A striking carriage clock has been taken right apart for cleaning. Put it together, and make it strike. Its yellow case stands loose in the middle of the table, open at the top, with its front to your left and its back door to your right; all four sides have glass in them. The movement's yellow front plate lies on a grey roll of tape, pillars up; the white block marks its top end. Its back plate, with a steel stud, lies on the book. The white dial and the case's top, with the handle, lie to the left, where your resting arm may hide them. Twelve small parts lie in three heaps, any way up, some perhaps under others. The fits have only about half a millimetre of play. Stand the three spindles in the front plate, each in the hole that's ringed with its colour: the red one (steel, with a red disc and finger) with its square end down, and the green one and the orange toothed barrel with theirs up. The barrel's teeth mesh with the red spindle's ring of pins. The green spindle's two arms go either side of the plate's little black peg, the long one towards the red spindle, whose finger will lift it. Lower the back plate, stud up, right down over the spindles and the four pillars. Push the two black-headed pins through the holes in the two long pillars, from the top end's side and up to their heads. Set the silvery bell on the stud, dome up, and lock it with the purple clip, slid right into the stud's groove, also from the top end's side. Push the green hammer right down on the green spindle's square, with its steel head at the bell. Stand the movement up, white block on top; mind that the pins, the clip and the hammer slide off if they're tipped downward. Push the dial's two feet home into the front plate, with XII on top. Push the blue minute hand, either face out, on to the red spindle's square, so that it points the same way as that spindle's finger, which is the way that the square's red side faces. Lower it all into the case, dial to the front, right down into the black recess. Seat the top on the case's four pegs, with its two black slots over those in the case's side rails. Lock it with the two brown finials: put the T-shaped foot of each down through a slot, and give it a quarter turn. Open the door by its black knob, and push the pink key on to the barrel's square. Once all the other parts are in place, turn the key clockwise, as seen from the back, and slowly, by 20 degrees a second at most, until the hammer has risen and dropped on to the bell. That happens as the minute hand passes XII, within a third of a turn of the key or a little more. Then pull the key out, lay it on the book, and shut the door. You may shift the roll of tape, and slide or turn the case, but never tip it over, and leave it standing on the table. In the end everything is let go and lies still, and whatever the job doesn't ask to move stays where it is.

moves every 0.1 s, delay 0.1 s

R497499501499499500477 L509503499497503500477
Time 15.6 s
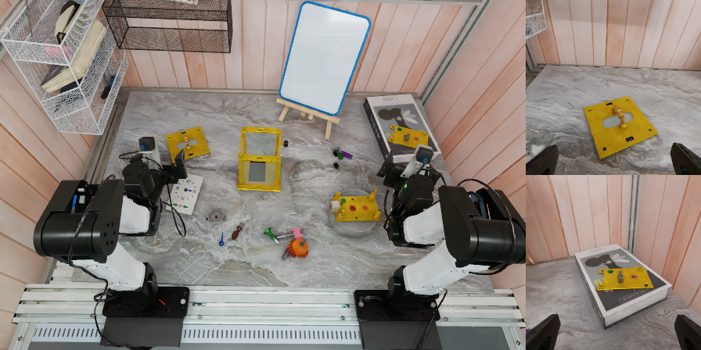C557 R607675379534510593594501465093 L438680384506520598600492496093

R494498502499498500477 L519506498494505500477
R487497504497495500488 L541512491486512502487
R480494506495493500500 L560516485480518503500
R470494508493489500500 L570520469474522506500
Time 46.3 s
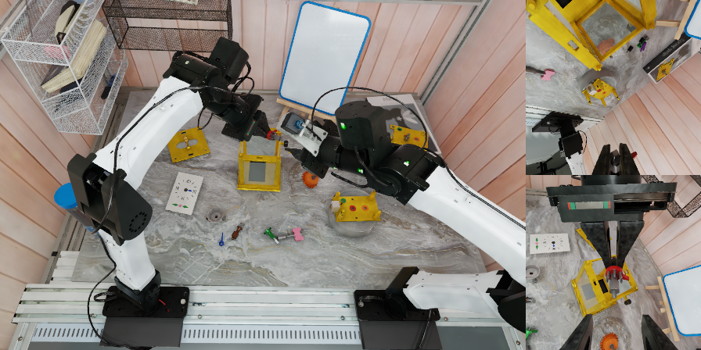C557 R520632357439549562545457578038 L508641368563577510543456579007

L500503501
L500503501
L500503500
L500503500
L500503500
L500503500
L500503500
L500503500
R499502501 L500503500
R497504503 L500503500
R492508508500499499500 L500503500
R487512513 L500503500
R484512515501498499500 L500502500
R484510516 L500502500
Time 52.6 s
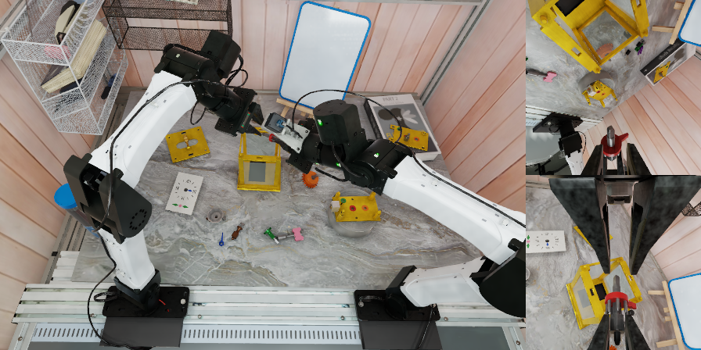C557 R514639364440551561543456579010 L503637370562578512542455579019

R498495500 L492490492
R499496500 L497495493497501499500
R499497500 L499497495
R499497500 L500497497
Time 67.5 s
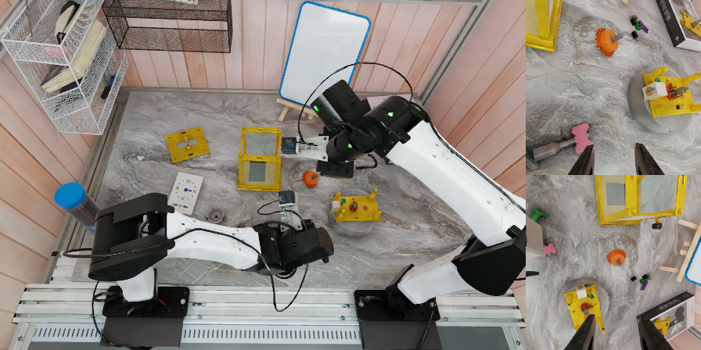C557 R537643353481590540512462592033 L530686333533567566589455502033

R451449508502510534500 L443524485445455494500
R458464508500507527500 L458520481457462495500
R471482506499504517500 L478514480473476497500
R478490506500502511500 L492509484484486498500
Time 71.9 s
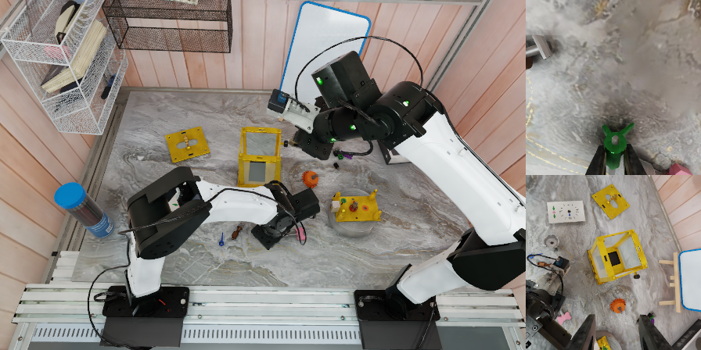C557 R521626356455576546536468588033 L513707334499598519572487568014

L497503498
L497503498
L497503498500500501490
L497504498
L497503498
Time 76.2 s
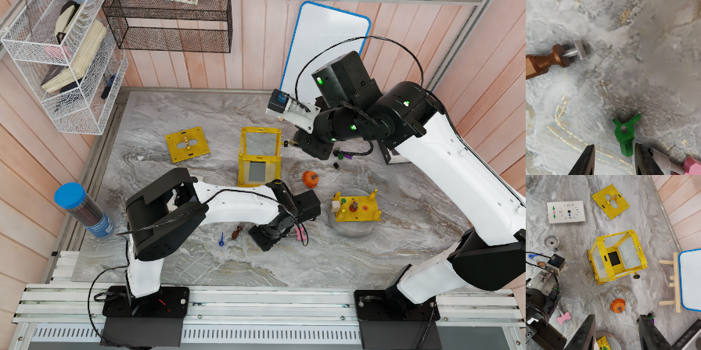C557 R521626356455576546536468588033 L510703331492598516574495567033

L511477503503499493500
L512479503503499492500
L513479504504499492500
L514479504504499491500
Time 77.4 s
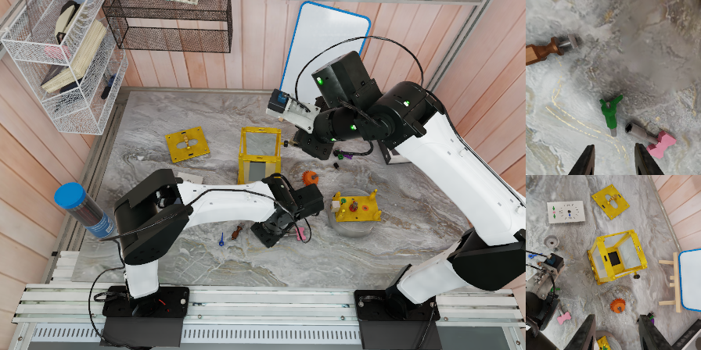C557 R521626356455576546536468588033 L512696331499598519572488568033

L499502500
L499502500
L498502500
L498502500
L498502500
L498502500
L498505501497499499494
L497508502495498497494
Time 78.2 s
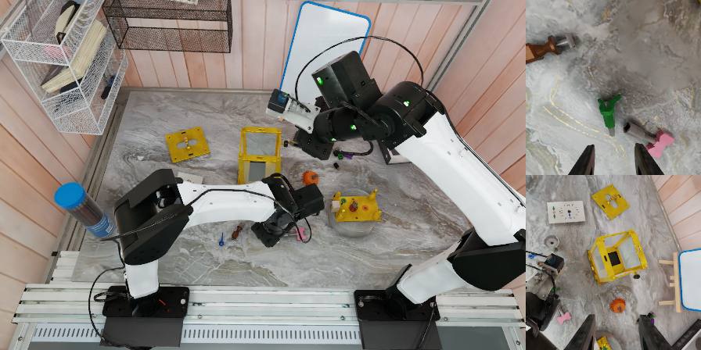C557 R521626356455576546536468588033 L513696331499598519572487568032

L497516501488496490495
L497522501482494485500
L501522501482495483500
L509517500485497483500
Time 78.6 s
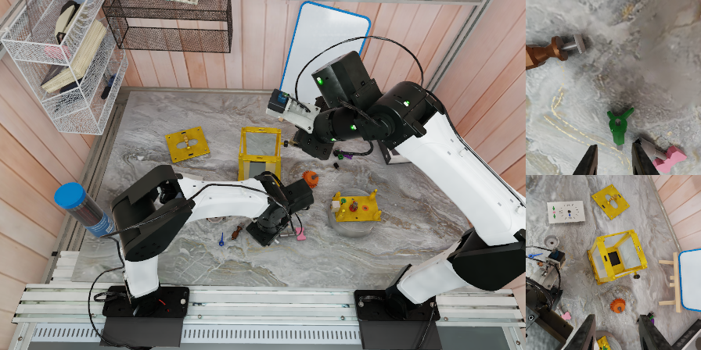C557 R521626356455576546536468588033 L510702332504600508567491574028

L515511497491501486500
L515510495495503490500
L510509496497503495500
L506509498498502497500
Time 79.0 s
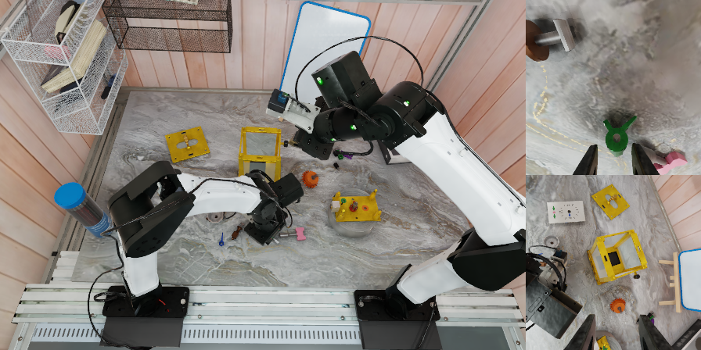C557 R521626356455576546536468588033 L512706331516599499564490576028

L503508499
L501506499
L500506498
L499506498
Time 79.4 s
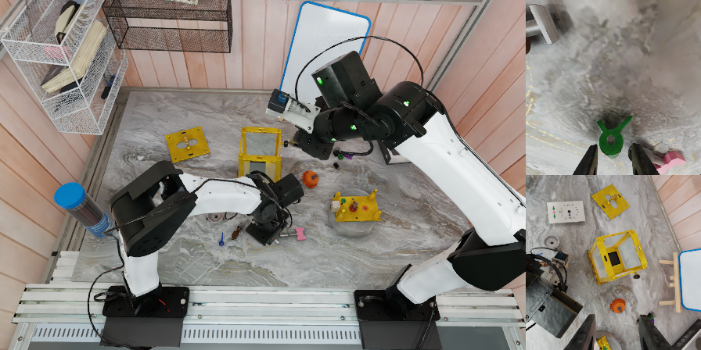C557 R521626356455576546536468588033 L513706332518598499564489576028

L499505498
L499503498
hold
hold
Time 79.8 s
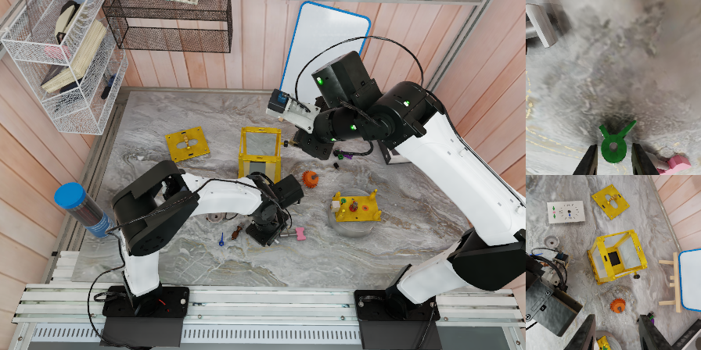C557 R521626356455576546536468588033 L513708331517598498565490575028

L500501500500500500484
L500501500499500500484
L499501500500500500491
hold
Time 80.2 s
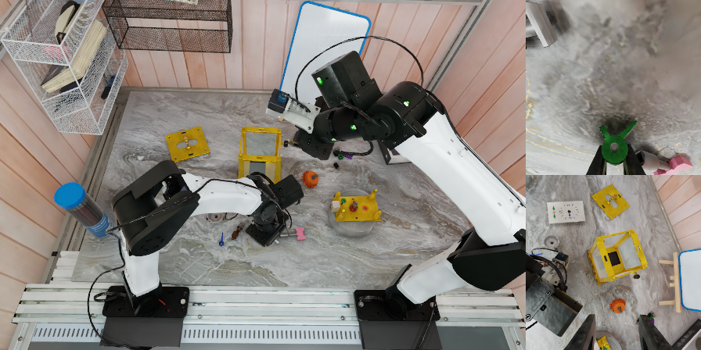C557 R521626356455576546536468588033 L513708331518598498565490575013

hold
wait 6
L500500500500500500487
L500500500500500500487
L500500500500500500490
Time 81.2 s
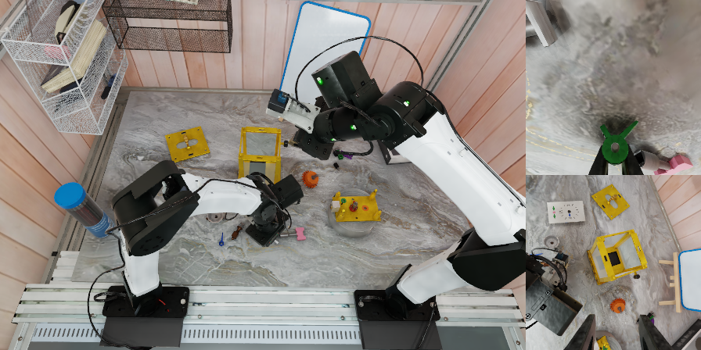C557 R521626356455576546536468588033 L513708331518598498565490575011

L500500500500500500490
L500500499500500500490
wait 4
R500500499502500501500 L500497500
R501501499503500503500 L500494500
R502503499508500508500 L500485500
R502500499513500513500 L500476500
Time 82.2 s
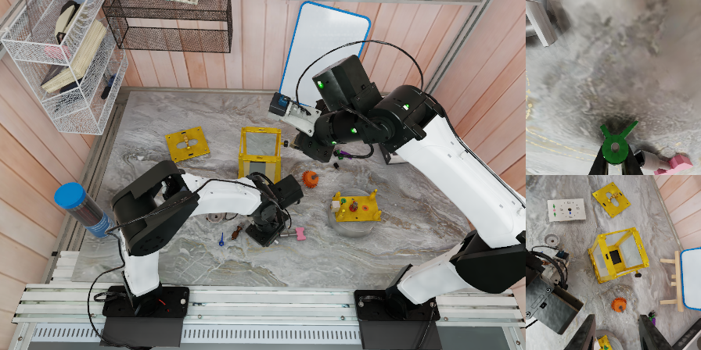C557 R522629355454576546536468588033 L513708331518598498565490575011

R501498499519500519500 L491459499499499498490
R498493502524500524500 L485442499498499495490
R490491511521500521500 L478421505498498488490
R481488519517500516500 L473411508496497484490
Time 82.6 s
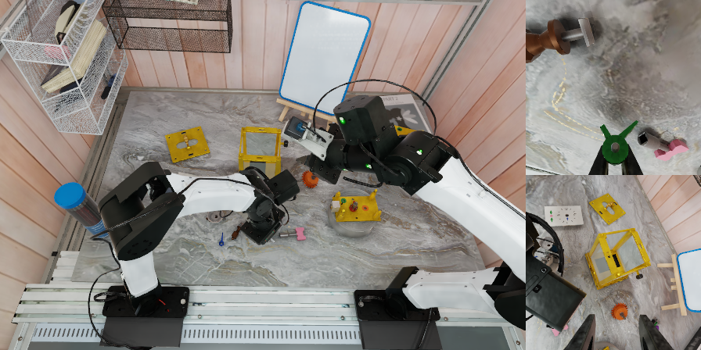C557 R526635351446564555540462583033 L509699330519598496564491576011

R477484523512500512500 L474408514495498481490
R481491519507500507500 L477409515495500479490
R488496513504500504500 L487413521496502477490
R491497508503500502500 L493415525497504475490
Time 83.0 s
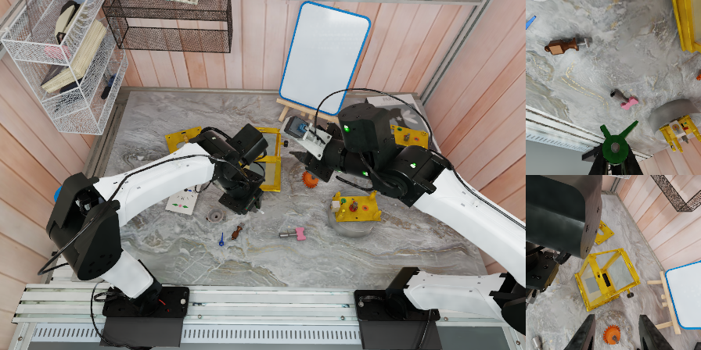C557 R522632355440551561544458579033 L500670341540591496554479581011

R493498505 L505420534499504473490
R495500505 L514426542501505473490
R496501505 L525442543501506476490
R496501505 L532451542503506478490
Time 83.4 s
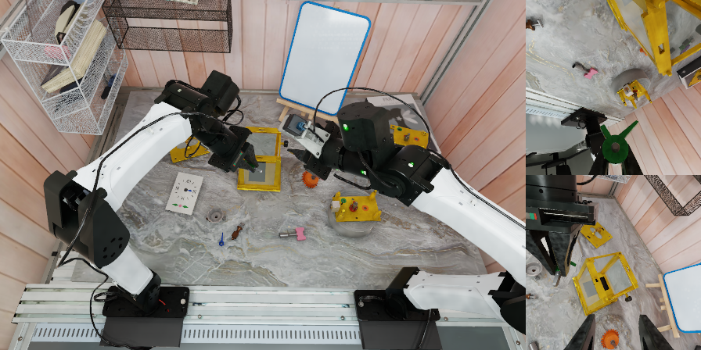C557 R521631356439550562545457579033 L501650355559580498548467581011

R496502504 L529464530503505482490
R498502503 L523473521503503486490
L513479511502502491490
L508481507503501493490
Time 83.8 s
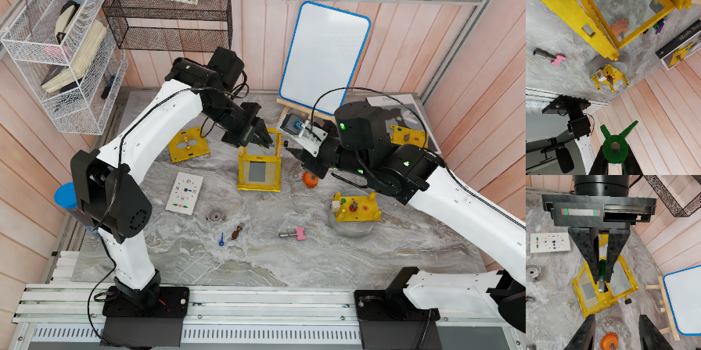C557 R520632357439550562545457578033 L509644364570572495546461580011

L505482505503501494490
L504483503503500495490
L503484503503500495490
L503484503503500496490
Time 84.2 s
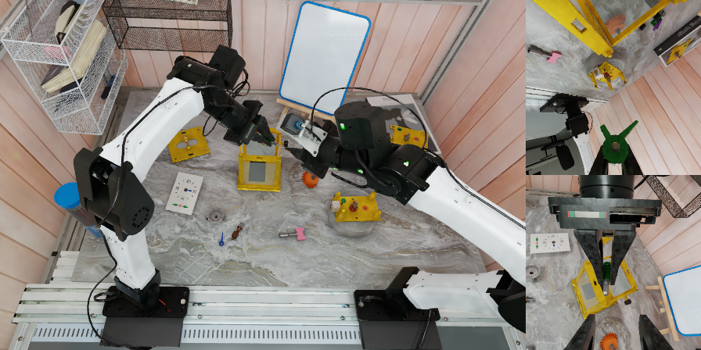C557 R520632357439549562545457578033 L510644365571570495546460580011

L503486503503500496490
L502489503502500497490
L501495501
L500498500
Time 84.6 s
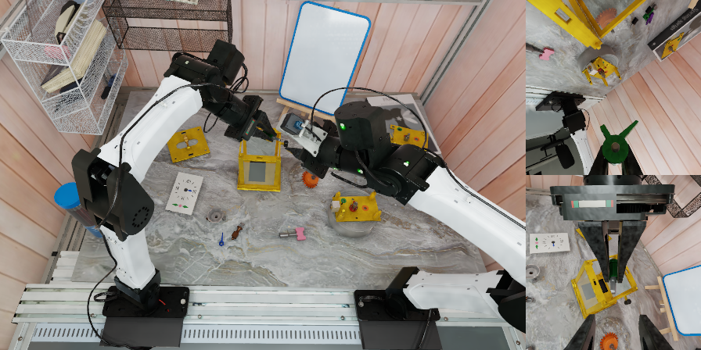C557 R520632357439549562545457578033 L511640366573568496544456578011

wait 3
R498502501
R497503503
R491507508499499500500
R486511512
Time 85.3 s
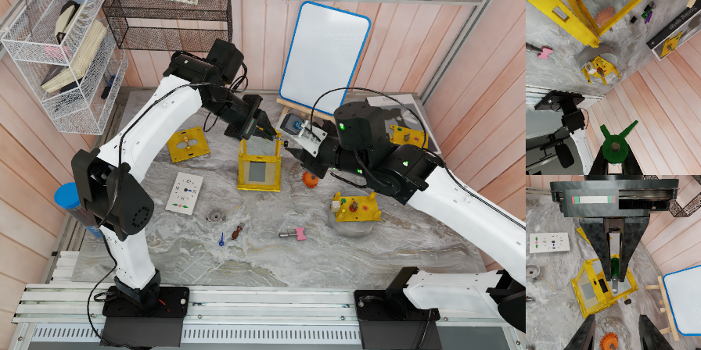C557 R520632357439550562545457578033 L511640366574568496544456578011

R484511515499498500500
R484509514
R486503511501498502500
R488498509501498503500
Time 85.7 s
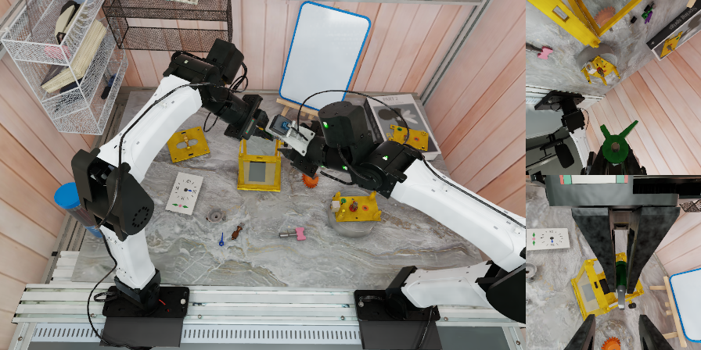C557 R516638361441553560543458580033 L511640366574568496544456578011

R491496507501498503500
R493495505501498503500
R494493504501498503500
R495492502501498503500
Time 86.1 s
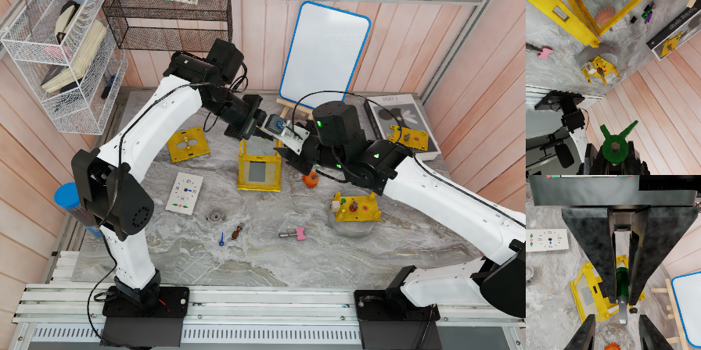C557 R514640363440553560543458580033 L511640366574568496544456578011

R496493502501498503500
R497493502
R497494502501499502475
R497495501501499502475
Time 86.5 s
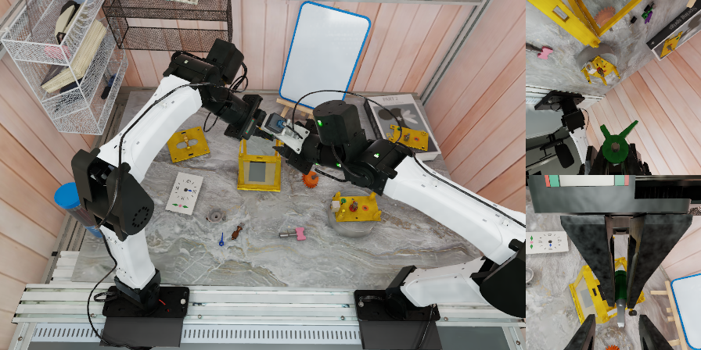C557 R514639363439552560543458580027 L511640366574568496544456578011

R497495500500499501488
R497496499
R498496499
R499498499
